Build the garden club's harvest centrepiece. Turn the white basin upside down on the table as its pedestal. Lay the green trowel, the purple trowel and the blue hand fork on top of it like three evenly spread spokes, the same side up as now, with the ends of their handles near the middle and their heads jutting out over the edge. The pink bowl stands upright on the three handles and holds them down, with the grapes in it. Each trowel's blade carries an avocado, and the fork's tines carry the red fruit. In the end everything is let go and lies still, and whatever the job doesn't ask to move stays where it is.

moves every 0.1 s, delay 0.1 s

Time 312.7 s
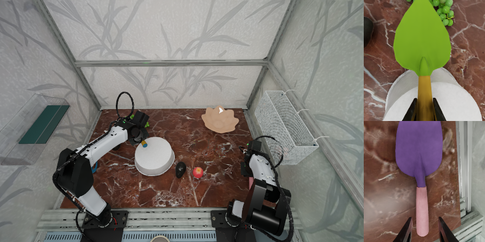C550 R591712335535594504592466479034 L443688379489589545581482556020

L503494503503493502490
L500493503503494502490
L501494503503494502490
L502495503503495502490
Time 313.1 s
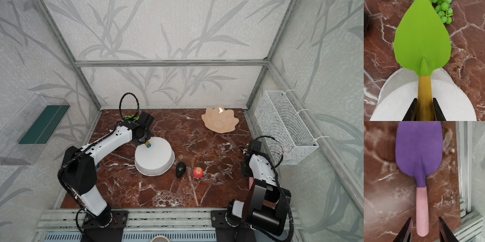C550 R591712335535594504592466479034 L446689379488588545579481559020

L502496503503495502490
L502495503503495502490
L499493504503496502490
L497491504503497502490
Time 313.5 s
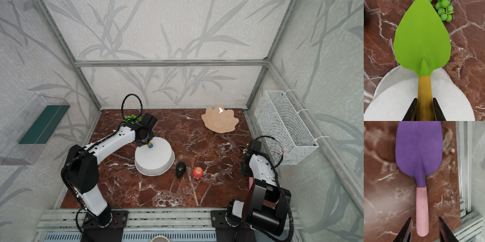C550 R591712335535594504592466479034 L449690379486588545577481561020

L495491504503497502490
L495491503503497502490
L495491503502498502490
L495491503502498502490
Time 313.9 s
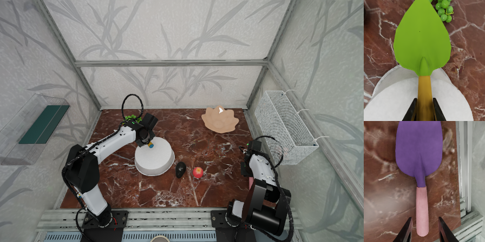C550 R591712335535594504592466479034 L449690379486588545576481562020

L496492503
L496496501
L497498500
L498500499
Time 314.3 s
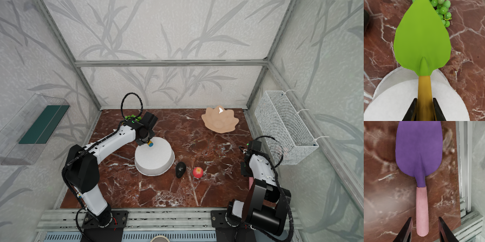C550 R591712335535594504592466479034 L448688380484587547576481563020

hold
hold
hold
R500501499505499498500
R500502498510497497500
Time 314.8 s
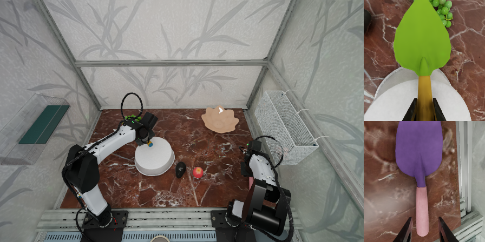C550 R591712335535593504592466479034 L448688380483587546576481563020

R501504497516495495500
R502504499520493494500
R504508506518493495500 L500505500
R505511512514494496500 L500510500
